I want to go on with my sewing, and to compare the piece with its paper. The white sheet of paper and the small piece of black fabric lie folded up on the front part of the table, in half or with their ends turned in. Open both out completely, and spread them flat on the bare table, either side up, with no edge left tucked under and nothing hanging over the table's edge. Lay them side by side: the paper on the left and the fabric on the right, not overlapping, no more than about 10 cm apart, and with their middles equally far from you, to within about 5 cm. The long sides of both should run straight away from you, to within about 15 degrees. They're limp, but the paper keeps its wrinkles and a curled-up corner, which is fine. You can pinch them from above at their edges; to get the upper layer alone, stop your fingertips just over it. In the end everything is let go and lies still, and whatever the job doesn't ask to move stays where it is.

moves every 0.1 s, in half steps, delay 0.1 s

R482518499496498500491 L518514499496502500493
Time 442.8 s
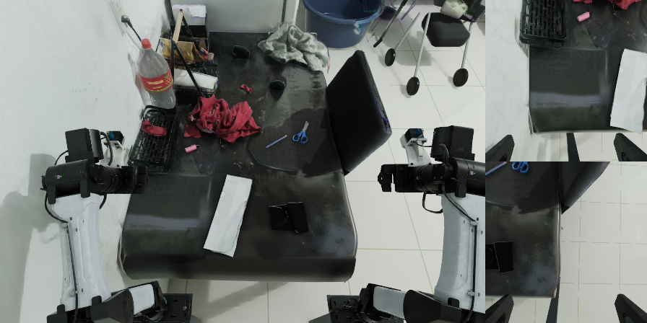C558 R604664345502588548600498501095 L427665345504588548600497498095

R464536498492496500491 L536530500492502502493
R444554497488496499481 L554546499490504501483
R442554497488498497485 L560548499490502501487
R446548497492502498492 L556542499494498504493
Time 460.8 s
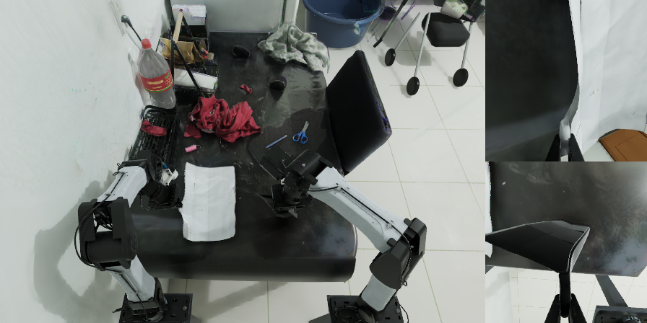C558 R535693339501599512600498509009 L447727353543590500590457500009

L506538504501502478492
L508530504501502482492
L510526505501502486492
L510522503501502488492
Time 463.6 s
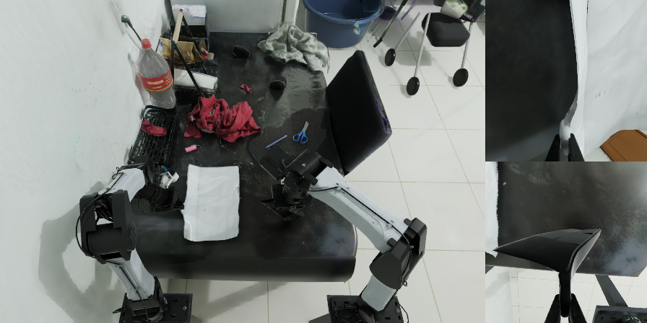C558 R535693339500599512600498509009 L448732353552586500586448499009

hold
hold
hold
hold
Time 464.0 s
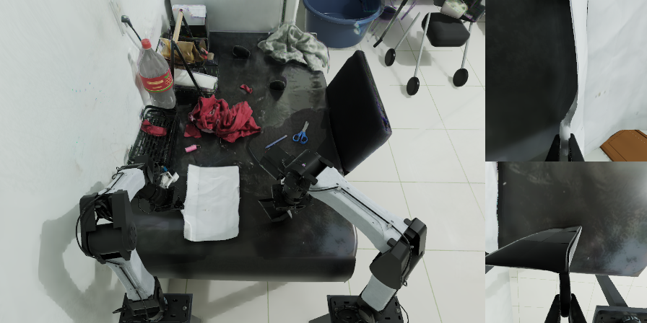C558 R535693339500599512600498509009 L448732353552586500586448499009

hold
hold
hold
hold
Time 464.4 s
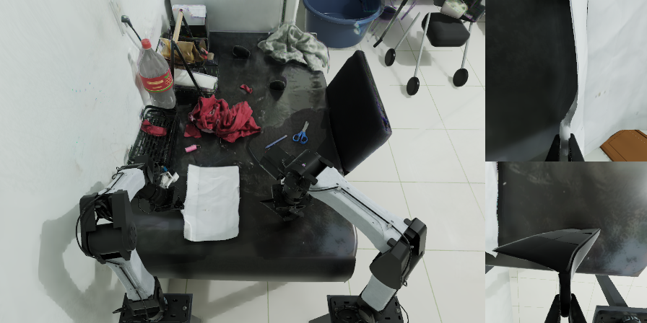C558 R535693339500599512600498509009 L448732353552586500586448499009

hold
hold
hold
hold
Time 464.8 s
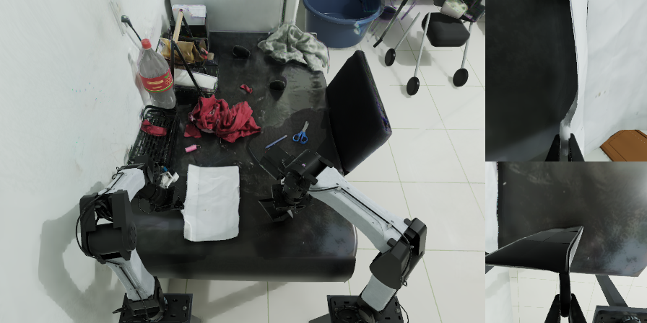C558 R535693339500599512600498509009 L448732353552586500586448499009

hold
hold
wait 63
R500500500500490500492 L500500502500500500518
R500500500500478500492 L500500502500500500518
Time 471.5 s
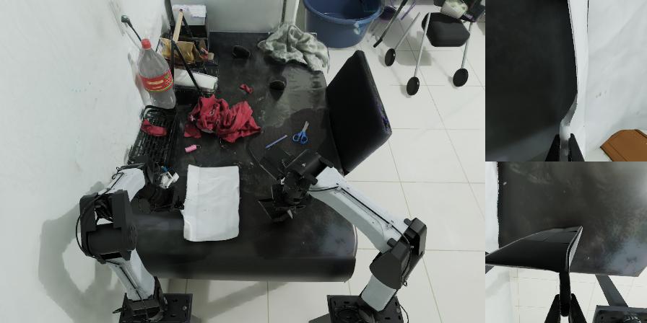C558 R535693339500599512599498510009 L448732353551586500586449499018

R502500500500464500492 L490472501500500500515
R502498500502452500492 L478446501
R502498498502446502492 L478426505504500502500
R504496496500442502492 L485416509510502507500
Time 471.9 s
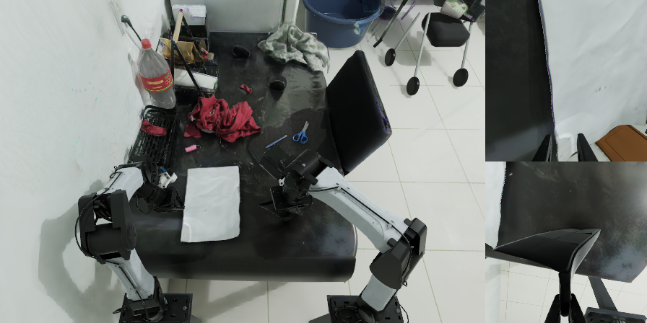C558 R535693338499599511596498527009 L446729353552585498585448503026

R506498498500440502492 L488404499517502519506
R506498500500440502492 L484390495524502531506
R506498500500440502492 L470384492530498540513
R506498500502440502492 L462388490532498544510
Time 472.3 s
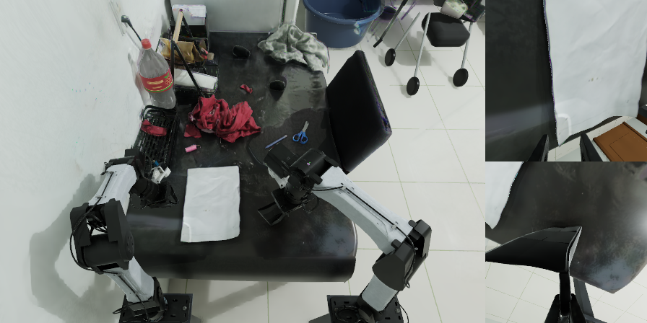C558 R535692338496599510584498554009 L442715351540591507591460500038

R504498500502454502492 L470420492522498533505
R504496500502454502492 L463428488522496533509
R506496500500452502492 L457426488524496535509
R506496500500462502492 L462434492522498531505
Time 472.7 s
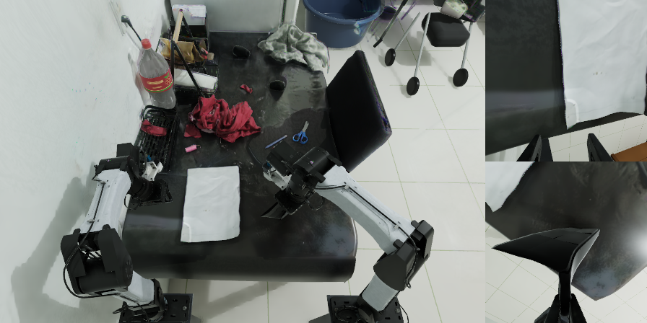C558 R535691338494599509572498569009 L438707349528595513596472499049

R504494500502462500492 L458430492524498531500
R502492500506464500492 L458436494524496531500
R502492500506464500492 L458436494524498529500
R504492500506472500492 L466440498525498525500
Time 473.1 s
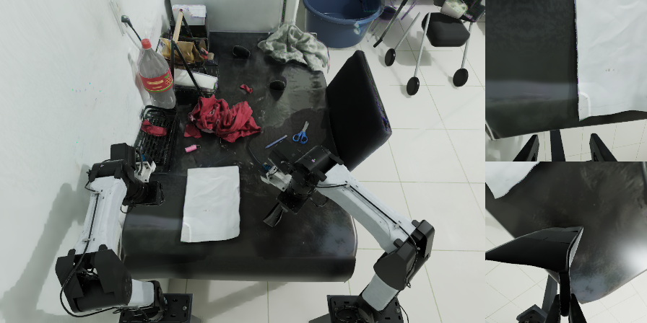C558 R536691338494599509560497580009 L433701346516597520599484499049

R504490500508472498492 L468446500521500521500
R504490500508472496492 L470452502521500521500
R506490500510472495492 L470452502521500519500
R506490504510474495492 L474450505523502519500
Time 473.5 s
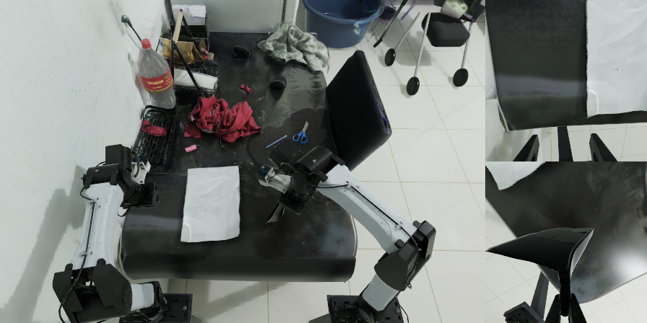C558 R536691338493599510550495586009 L431698344509597523600491500049

R506490502510480495492 L478456507519502515500
R506488502515474489492 L483464509517502513500
R506486502519466481492 L487468511515502511500
R506486502521460475492 L489468513516502509500
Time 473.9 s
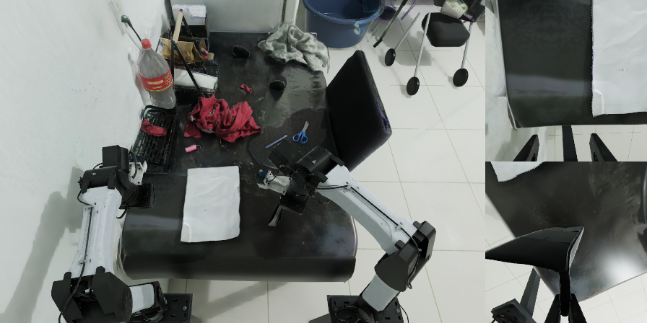C558 R536691338496599513540489591009 L429696343506597525600494500049

R508484504524458469492 L489468513516502509500
R512484505526460467492 L491468514516504509500
R514488505526460463492 L491470514516502507500
R516492505526462461492 L495476510512502505500
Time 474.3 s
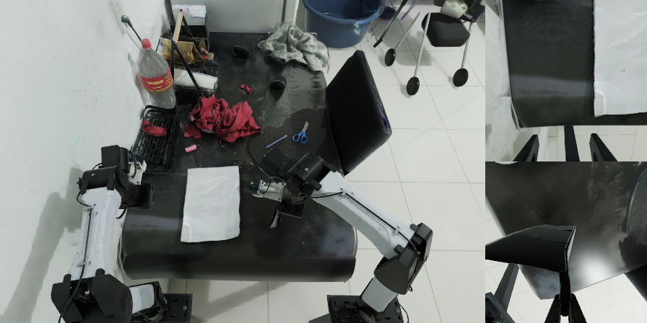C558 R534689338505597524519475595009 L428694343504596528600496499049

R520494505526462459492 L498488508506502502500
R522498505526464457492 L498496508
R522500503526464457492 L498500506
R518498505526464457492 L500502504
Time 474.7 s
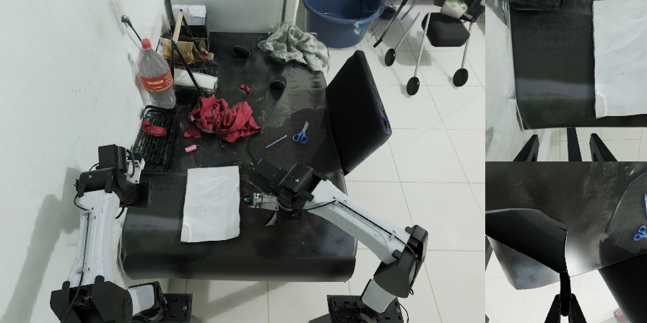C558 R534689337516592536496464593009 L428692344503595530600497498049

R516496509528464459492 L500502504
R515494511524466463492 L500502504
R515494513520468469492 L500502504
R511492515515478479492 L500502504
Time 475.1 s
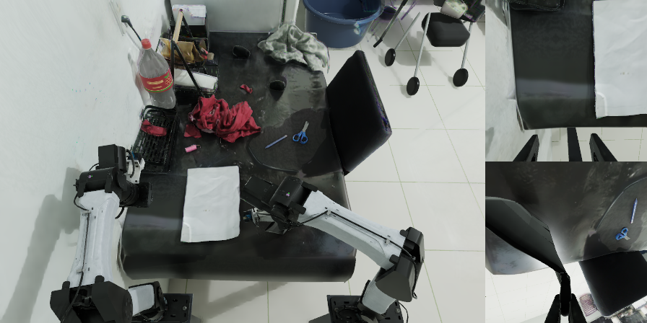C558 R535690335524585546473460588009 L428692344503595530600497498049

R509492513513486487492 L500502504
R507494510511492491492 L500502504
R508496508508494494492 L500502504
R508496506506496494492 L500502504
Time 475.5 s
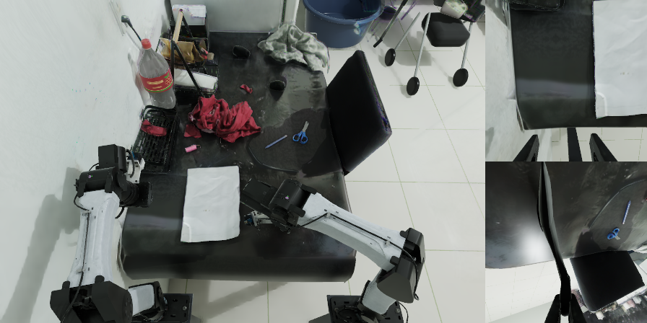C558 R535689336524583550468459585009 L428692344503595530600497498049

R508498504506496494492
R506498504506498496492
R504498502
hold
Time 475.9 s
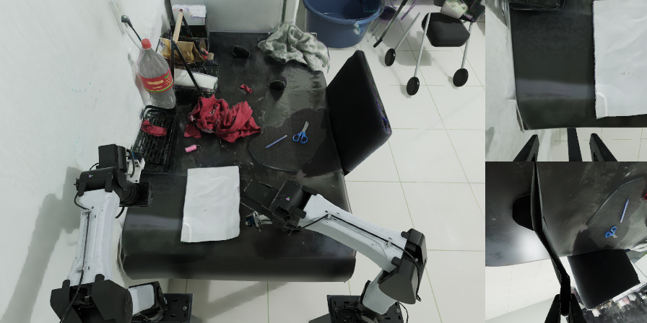C558 R536689337526581552466457584009 L428692344503595530600497498049

hold
hold
hold
hold
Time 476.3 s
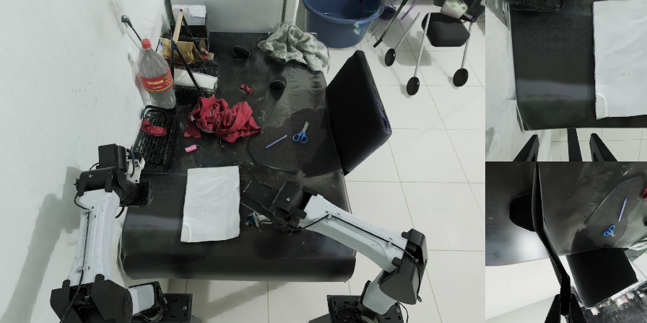C558 R536689337525581553466457583009 L428692344503595530600497498049

R497510512497500510492
R497518526495502520492
R492526538490504530492
R487530547486506539492
R480532547484504545492
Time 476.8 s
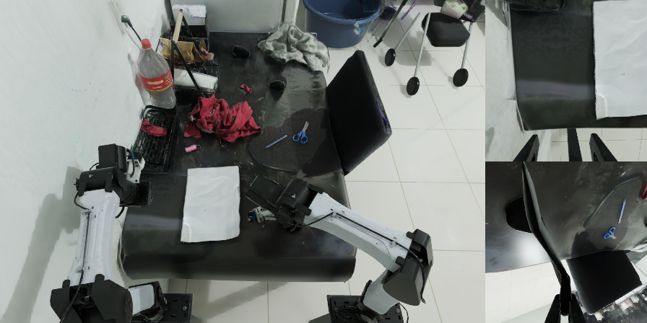C558 R538692343519585550473455585009 L428692344503595530600497498049

R474532543479502549492
R470530540477502551492
R466530538475502553492
R466532536473500551492
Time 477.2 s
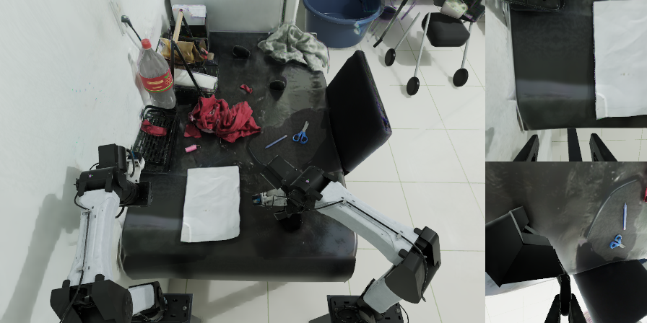C558 R539695350506590544486457589009 L428692344503595530600497498049

R464534536473498551492
R461548548468500538492
R461562562463502526492
R459564560465500516492
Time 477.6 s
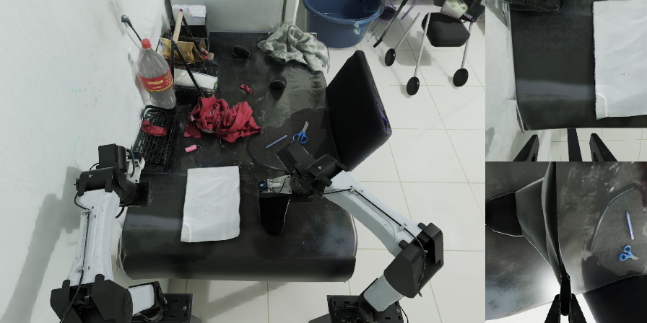C558 R538699357492594534496466594009 L428692344503595530600497498049

R467564556467500512492
R478562545469498510492
R484556541471498511492
R488570541476498509492
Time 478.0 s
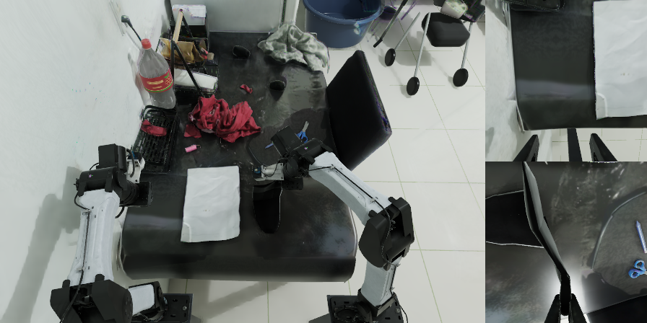C558 R534707368490596525498474597009 L428692344503595530600497498049

R490578542480498507492
R488572537484498507492
R485574547488504507492
R483574559492510508492
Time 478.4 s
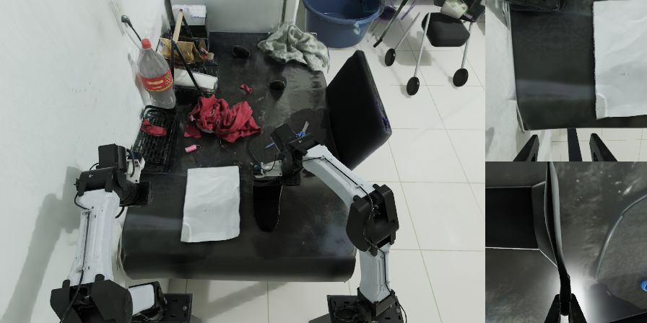C558 R535718374493598518499481598009 L428692344503595530600497498049

R481566561494510508492
R483570559494514504492
R487568553494516500492
R489564552496518498492
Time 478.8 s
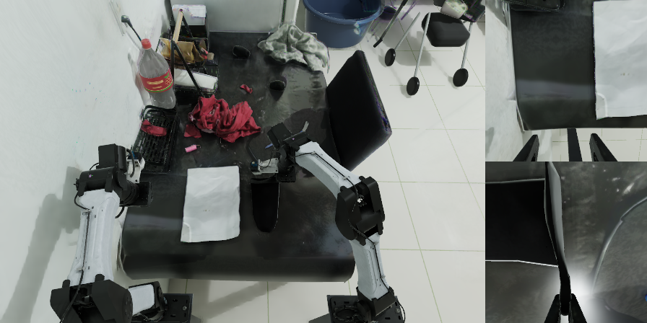C558 R533725381493598518501482598009 L428692344503595530600497498049

R494562542494518496492
R499550526494514498492
R501546518492512500492
R501544514492510500492
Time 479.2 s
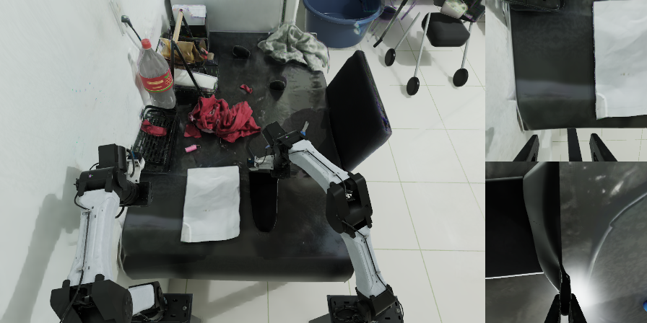C558 R532729387497598520505480598009 L428692344503595530600497498049

R501548516492508500492
R503550514490508499492
R503550512490508499492
R503548512490508499492
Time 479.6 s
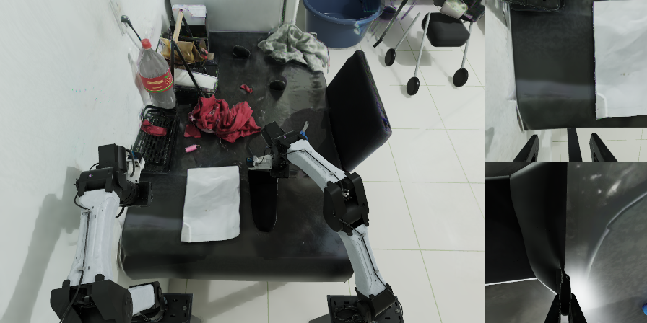C558 R531731389498598521505479598009 L428692344503595530600497498049

R505548512490508499492
R506546508488508499492
R508542502488508499492
R510538499488508499492
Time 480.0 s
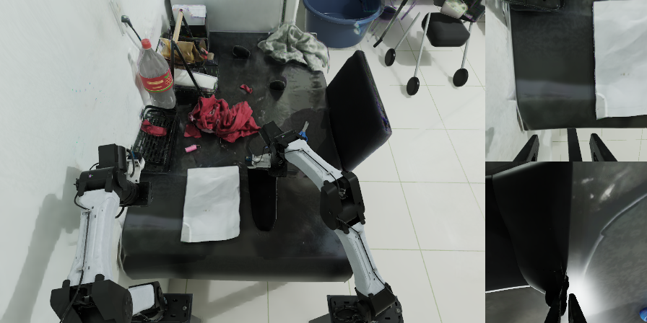C558 R531733391498598522505478597009 L428692344503595530600497498049

R512536495486508499492
R512536493486508499492
R512536493486508499492
R511536491488506499492
